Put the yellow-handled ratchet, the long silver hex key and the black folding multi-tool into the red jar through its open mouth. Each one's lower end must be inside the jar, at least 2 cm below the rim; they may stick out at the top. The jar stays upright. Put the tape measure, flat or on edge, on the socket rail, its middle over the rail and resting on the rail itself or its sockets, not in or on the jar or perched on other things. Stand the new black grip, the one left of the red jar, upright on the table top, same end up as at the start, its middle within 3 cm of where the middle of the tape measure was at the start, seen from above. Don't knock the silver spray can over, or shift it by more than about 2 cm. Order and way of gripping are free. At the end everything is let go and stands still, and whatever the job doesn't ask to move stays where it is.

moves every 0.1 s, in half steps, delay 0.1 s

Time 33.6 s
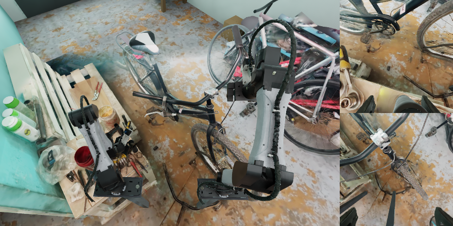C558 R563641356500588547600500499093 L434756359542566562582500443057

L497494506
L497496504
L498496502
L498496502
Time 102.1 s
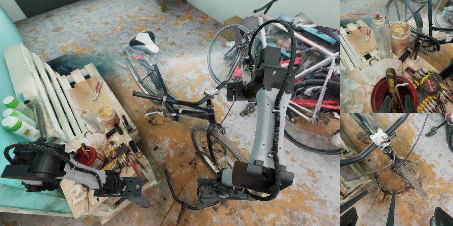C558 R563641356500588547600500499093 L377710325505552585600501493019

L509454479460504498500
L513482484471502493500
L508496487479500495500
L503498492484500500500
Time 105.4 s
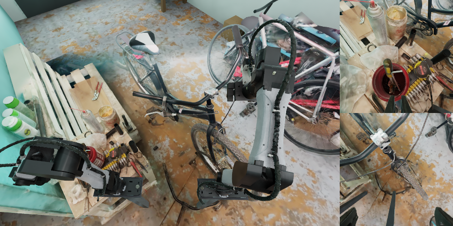C558 R563641356500588547600500499093 L378703321507569572600499492010

L485528441480456497500
L479530438478452497500
L478534436479450495500
L478534434479450495500
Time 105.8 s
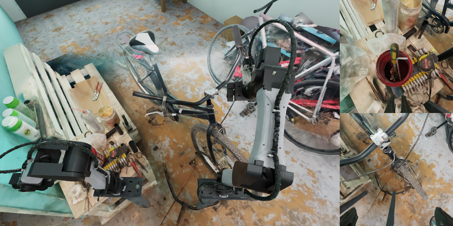C558 R563641356500588547600500499093 L377706312493576565599497515010

L476536434478448497500
L476538434478448497500
L476544435480448499500
L472548435480446501500
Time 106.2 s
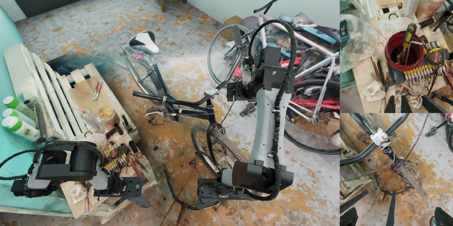C558 R563641356500588547600500499093 L375710304483582555593496536010

L471558437481446503500
L467560438481446505500
L461570439482444509500
L459580441484444512500
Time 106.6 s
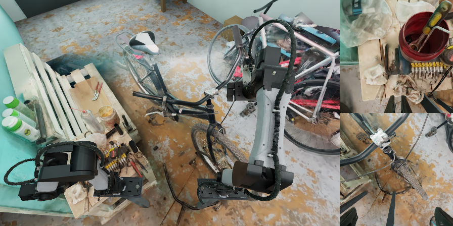C558 R563641356500588547600500499093 L374720296472587540580498559010

L465560454488456510500
L460558457487460516500
L450558460489460521500
L459564463489462519500
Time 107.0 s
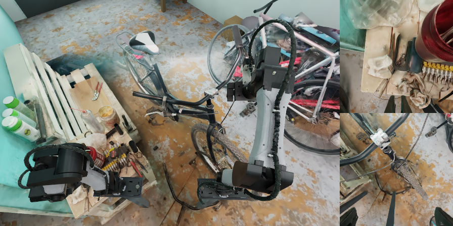C558 R563641356500588547600500499093 L373730292467589531569501572010

L463568466489462517500
L453564464488462522500
L451562466488464522500
L458560473491472517500
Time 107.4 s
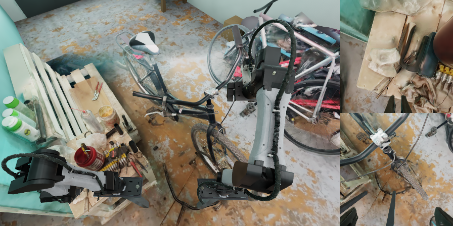C558 R563641356500588547600500499093 L373744288463591521556503583010

L455548477494480513500
L456540481494486511500
L462534486496490510500
L477532490497492506500
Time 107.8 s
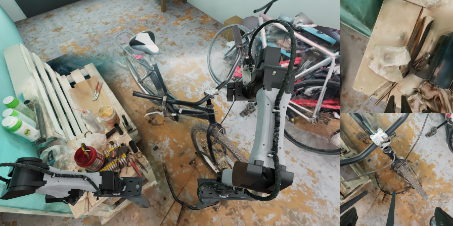C558 R563641356500588547600500499093 L370754286462591516549505587010

L489524492497494504500
L493520493498496502500
L493518495
L495520495498498500500
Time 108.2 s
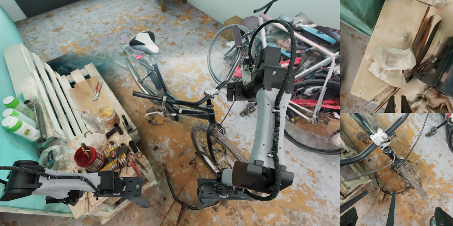C558 R563641356500588547600500499093 L368758285462591516547505588010

L499522496
L501522496498498498500
L505524497
L507518497
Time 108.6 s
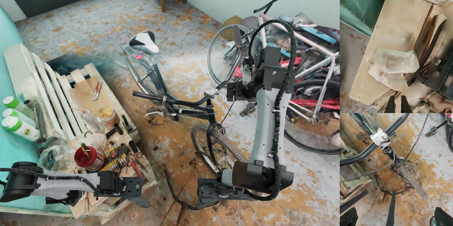C558 R563641356500588547600500499093 L367760285463592516547504588010

L507512497
L507506497
L505506497
L505506497
L505506497
L505506497
L505506497
L505506497
L505506497
L505506497
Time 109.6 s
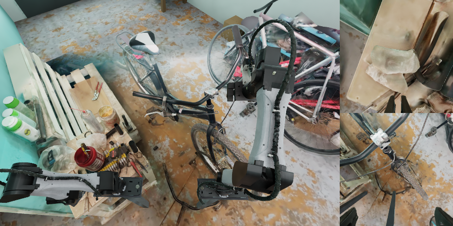C558 R563641356500588547600500499093 L367762285464592516547504588010

L505504497
hold
hold
hold
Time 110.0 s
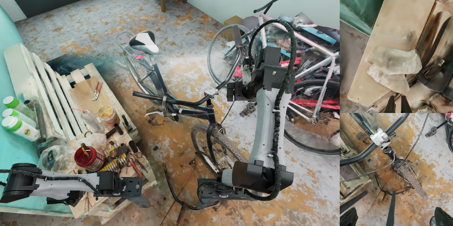C558 R563641356500588547600500499093 L367762285463592515547505588010

hold
hold
hold
hold
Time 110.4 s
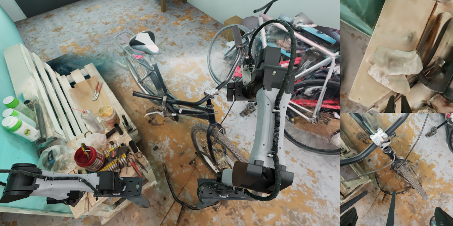C558 R563641356500588547600500499093 L367762284462591515547505588010

hold
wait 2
L498516498501498496500
L497534495501498494500
L497548493501498492500
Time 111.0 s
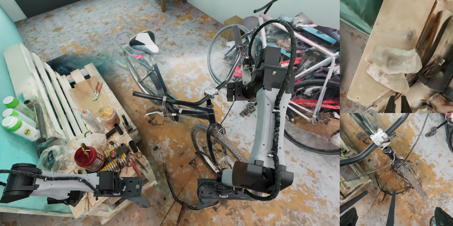C558 R563641356500588547600500499093 L368763285464592515547504588010

L489550492501498492500
L484538498
L484530501
L485516506500502500500
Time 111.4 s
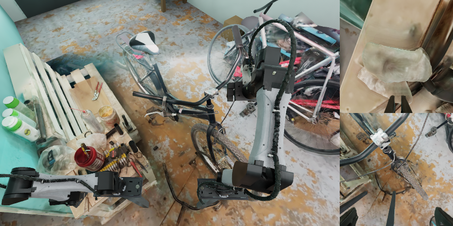C558 R563641356500588547600500499093 L366771284467593515546502589010

L487508508500504502500
L482502511499506504500
L478500513499506504500
L483502507
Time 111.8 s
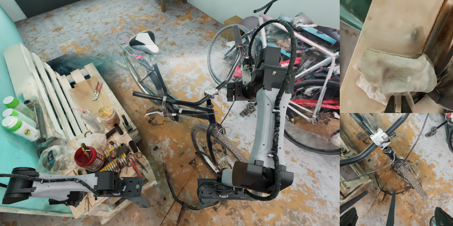C558 R563641356500588547600500499093 L365773285467593515547502588010

L483500507500504502500
L487502508500504502500
L491502509
L488502510500506502500
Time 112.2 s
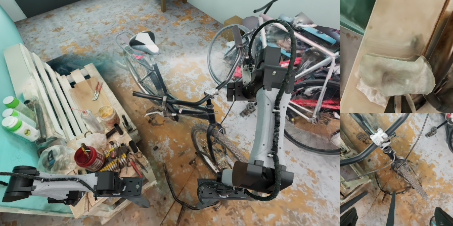C558 R563641356500588547600500499093 L362773286465592516549504587010

L486502510500506502500
L487502508
L491502507
L497502504
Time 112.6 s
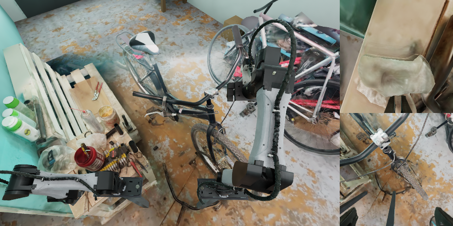C558 R563641356500588547600500499093 L360773287464592516550505586010

hold
hold
hold
hold
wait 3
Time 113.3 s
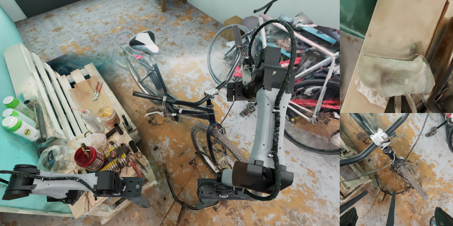C558 R563641356500588547600500499093 L360773287464592516551505586010

hold
hold
hold
hold
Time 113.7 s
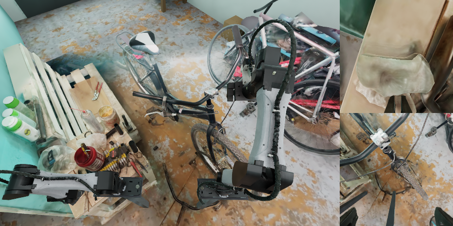C558 R563641356500588547600500499093 L361773288465592516551504586010

hold
L502488498
L509478495500498502500
L511452492499496506500
L506424487500494512500
L490392484499494522540
L478376484498494528540
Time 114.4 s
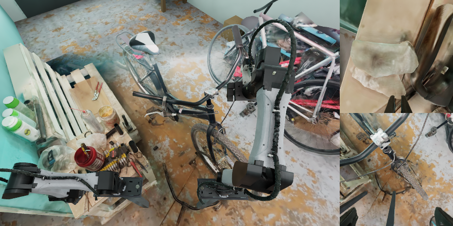C558 R563641356500588547600500499093 L366768288466592516551504586019

L480372485497494534540
L486376486497494534521
L490402486498494528512
L486422486498494524500
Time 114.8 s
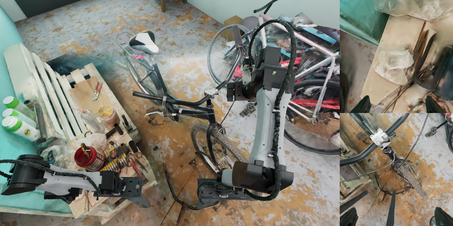C558 R563641356500588547600500499093 L366747287452587515549513586069

L482452487497494518500
L489474490498496510500
L493486491499496506500
L491486491499496506500
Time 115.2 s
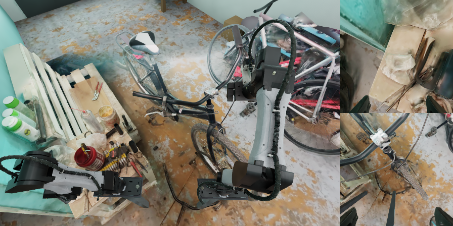C558 R563641356500588547600500499093 L365743287448584514548515586069

L491486491499496506500
L491488491499496506500
L491486491499496506500
L491486491499496506500
L491486491499496506500
L491486491499496506500
L491486491499496506500
L491488491499496506500
L493490493
L495494495
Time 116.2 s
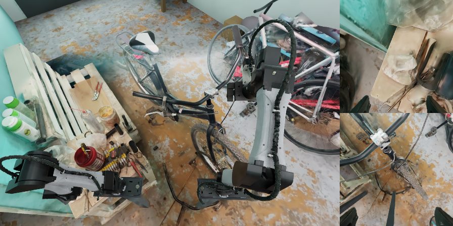C558 R563641356500588547600500499093 L364742286447583513547516587069

L496496497
L494496497
L494496497
L494496497
L494496497
L494496497
L494496497
L494496497
L494496497
L494496497
L496496497
L496496497
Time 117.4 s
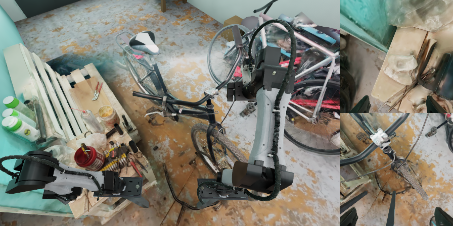C558 R563641356500588547600500499093 L364742286446583513547517587069

L496498497
L496498499
hold
hold
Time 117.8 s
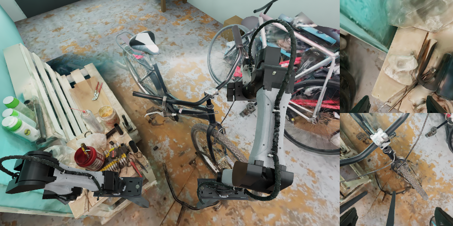C558 R563641356500588547600500499093 L364742286446583513546517587069

hold
hold
hold
hold
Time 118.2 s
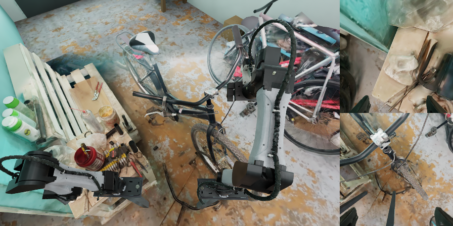C558 R563641356500588547600500499093 L364742286446583513546517587069

hold
hold
hold
hold
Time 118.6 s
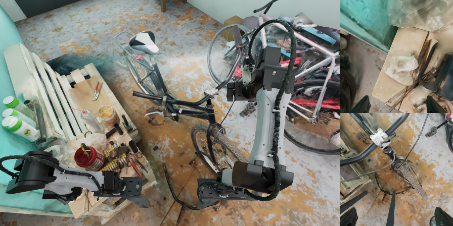C558 R563641356500588547600500499093 L364742286446583513546517587069

done
